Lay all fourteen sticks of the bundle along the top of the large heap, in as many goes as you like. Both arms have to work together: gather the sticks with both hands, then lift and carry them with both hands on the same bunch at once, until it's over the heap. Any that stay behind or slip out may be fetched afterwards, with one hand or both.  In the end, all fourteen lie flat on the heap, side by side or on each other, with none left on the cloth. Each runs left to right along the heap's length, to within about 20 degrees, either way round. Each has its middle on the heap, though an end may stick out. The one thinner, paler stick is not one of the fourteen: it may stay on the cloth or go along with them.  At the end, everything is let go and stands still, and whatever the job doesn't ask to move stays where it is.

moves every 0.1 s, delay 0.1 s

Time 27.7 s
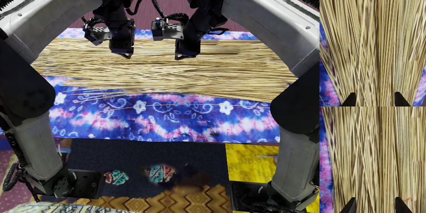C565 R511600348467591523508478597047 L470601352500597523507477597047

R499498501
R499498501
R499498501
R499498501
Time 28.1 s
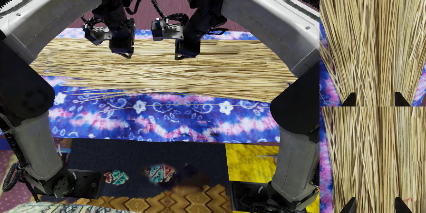C565 R511600348467591523508478597047 L470601352501597523507477597047

R499498501
R499498501
R499498501
R499498501
R499499501
R498499501
R498499501
R499499501
hold
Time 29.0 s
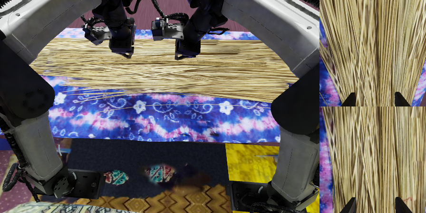C565 R511600348467591524508478597047 L470601352502597523507477597047

hold
hold
hold
hold
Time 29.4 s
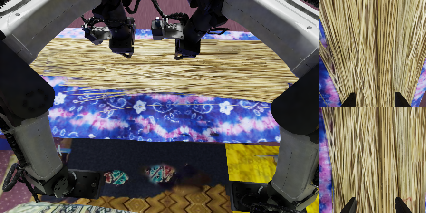C565 R511600349466591524508477597047 L470600352502597523507477597047

hold
hold
hold
hold
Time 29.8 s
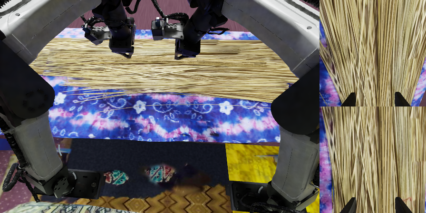C565 R511600349466591524508477597047 L470600352502597523507477597047

hold
hold
hold
hold
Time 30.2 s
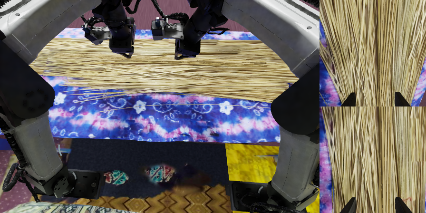C565 R511600349466591524508477597047 L470600352502597523507477597047

done
